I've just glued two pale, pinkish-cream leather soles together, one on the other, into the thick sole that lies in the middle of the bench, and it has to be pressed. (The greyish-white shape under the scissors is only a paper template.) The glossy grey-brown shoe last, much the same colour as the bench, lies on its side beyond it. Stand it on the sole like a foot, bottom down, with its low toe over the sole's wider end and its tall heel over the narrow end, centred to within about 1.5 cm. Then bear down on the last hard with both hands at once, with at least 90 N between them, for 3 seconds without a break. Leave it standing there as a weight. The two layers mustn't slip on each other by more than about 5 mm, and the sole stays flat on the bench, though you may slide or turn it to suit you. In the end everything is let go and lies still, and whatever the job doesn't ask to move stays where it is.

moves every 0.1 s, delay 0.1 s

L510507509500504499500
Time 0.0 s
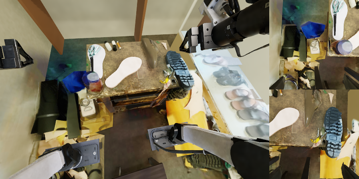C565 R556563322491586549598498522092 L422566295490589544598502519092

L521514517500507498500
L528519524501510497500
L521514517501507497500
L521514517500507497500
L526515521501508496500
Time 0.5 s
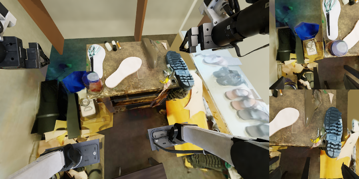C565 R556563322491586549598498522092 L429571301495590544599500510092

L532519526501510496500
L524515517500507496500
L524514517501508496500
L526514521502509495500
L533519525501511495500
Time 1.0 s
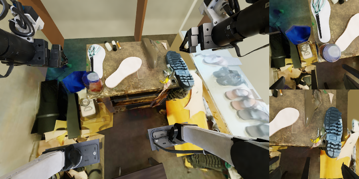C565 R556563322491586549598498522092 L438578309503589545600497499092

L525515517500508495500
L526515517500508495500
L528514520501509495500
L534519524501512495500
L525516516499509496500
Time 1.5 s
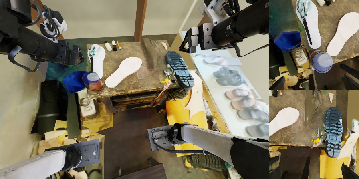C565 R556563322491586549598498522092 L448585318512588545599493487092

L526515516500509496500
L529514520501511496500
L535519523501513495500
L526515516500510496500
L526513516501511496500
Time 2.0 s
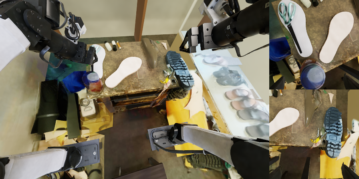C565 R556563322491586549598498522092 L458593326520588543597489476092

L529514519502512496500
L535518524501514496500
L527513517501511496500
L527508520503511496500
L530503526505512495500
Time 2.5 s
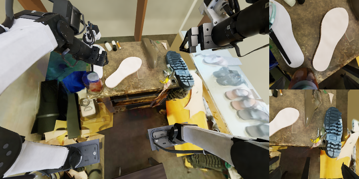C565 R556563322491586549598498522092 L467602331528588537593485466092

L536508530504514495500
L529504523504512496500
L529502523505512496500
L531501527506513495500
L537506531506514494500
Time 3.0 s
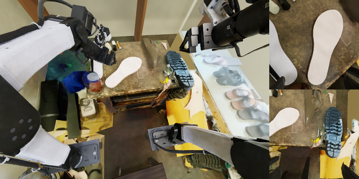C565 R556563322491586549598498522092 L476609339535587534588481456092

L529505522504512495500
L529505522504512495500
L531503527506513495500
L535507529506515494500
L535514529505516494500
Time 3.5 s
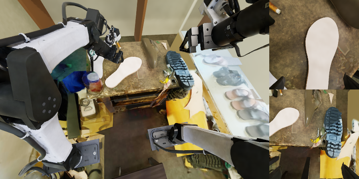C565 R556563322491586549598498522092 L486616348543585530581478445092

L533513528505516494500
L529510526505515494500
L523503517504512495500
L520501514504511495500
L519500513504511495500
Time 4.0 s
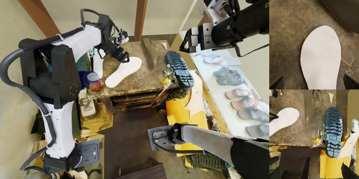C565 R556563322491586549598498522092 L494625356550583524572475435092

L518502513504510495500
L517503510503509496500
L515501509503508496500
L514498508504508496500
L513497507504507496500
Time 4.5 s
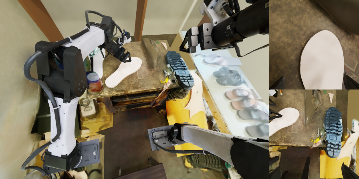C565 R556563322491586549598498522092 L497628360554581521566474430092

L513498507503507496500
L513499507503507497500
L513499507503506497500
L511497504503506497500
L510495503502505497500
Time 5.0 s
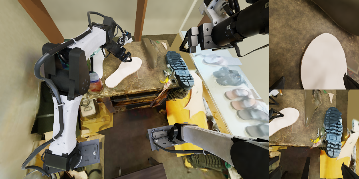C565 R556563322491586549598498522092 L499630362556581519563473427092

L509494503503504497500
L509494503503504497500
L509495503503504497500
L509494503503504497500
L508494503503503497500
L508495503503503498500
L508495503503503498500
L508495503503503498500
L508495503503503498500
L508495503503503498500
L508495503503503498500
L507495503503503498500
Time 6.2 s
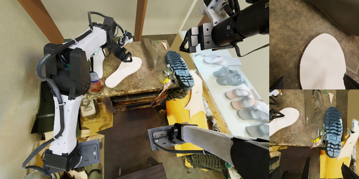C565 R556563322491586549598498522092 L500630362557580518562473426092

L505496503502502498500
L503498502
L502499502
L501499502
L501499502
L501499502
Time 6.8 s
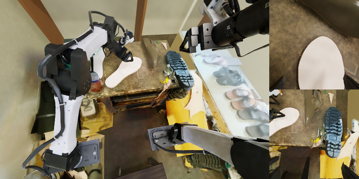C565 R556563322491586549598498522092 L501629362558579519560473425092

hold
hold
hold
hold
hold
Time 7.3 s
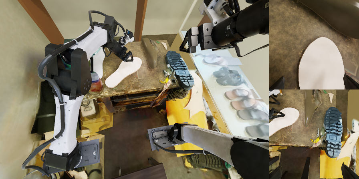C565 R556563322491586549598498522092 L501629362558579519560474425092

hold
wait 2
L502510499
L504521499
L504529497
L503536491495500501500
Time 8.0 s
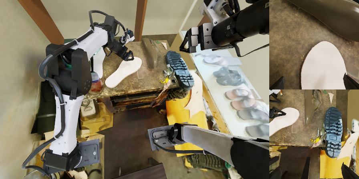C565 R556563322491587549598498522092 L502629365560577522559476423092

L502533489495500501500
L501527490496499501500
L502519488496500501500
L503515485496500501500
L506512481496501501500
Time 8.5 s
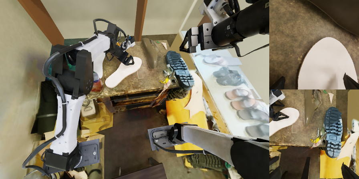C565 R556563322491587549598498522092 L504637364560577521559476423092

L507512475495503502500
L509511469493505503500
L510510466493507504500
L510509465493509504500
L509509464493510504500
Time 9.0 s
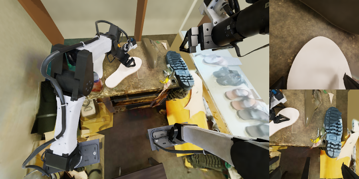C565 R556563322491587549598498522092 L506637360560578519554477419092

L509509463494510504500
L510508462494510504500
L511508461493510504500
L510507462493511504500
L508507464494510503500
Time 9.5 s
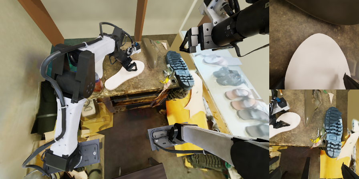C565 R556563322491587549598498522092 L509637352559580510545478413092

L507507467494509503500
L506507469494507503500
L504507473494505502500
L504506474494504502500
L503506474494504502500
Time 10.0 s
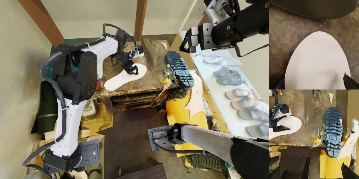C565 R556563322491587549598498522092 L512637346558581504537478410092

L504506473494505503500
L503506474494504503500
L503506475494504503500
L502506476494503503500
L501506478494502502500
